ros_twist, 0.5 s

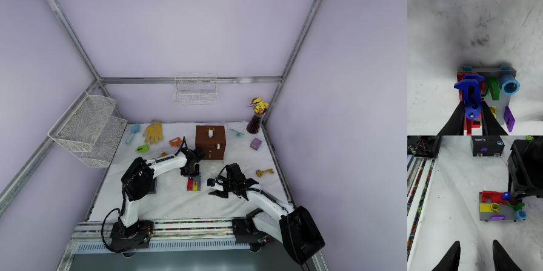R 169 -97 92, 10 78 -62, 99 -5 9, 40. L 273 15 45, 5 0 -100, -5 -100 0, 20. Camera -109 -49 904, 63 -2 -78, -3 -100 0

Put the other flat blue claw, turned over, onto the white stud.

right_twist: {linear: {x: -0.001, y: 0.000, z: -0.001}, angular: {x: 0.00, y: 0.01, z: 0.00}}
right_gripper: {position: 0.040}
left_twist: {linear: {x: -0.001, y: 0.002, z: -0.011}, angular: {x: 0.00, y: 0.01, z: 0.03}}
left_gripper: {position: 0.013}
